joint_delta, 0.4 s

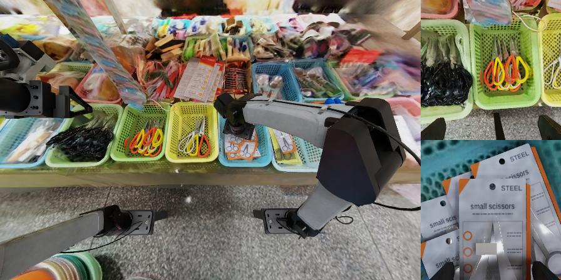R joints 34 114 81 -52 22 55, 354 -144 72, 28 -26 -92, -39 -91 14, 75. L joints 13 78 99 -85 7 12, 277 352 329, 47 -2 -88, -2 -100 2, 92. Camera 54 -11 575, 46 0 -89, -1 -100 -1

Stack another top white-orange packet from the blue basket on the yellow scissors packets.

R500500497505500500482
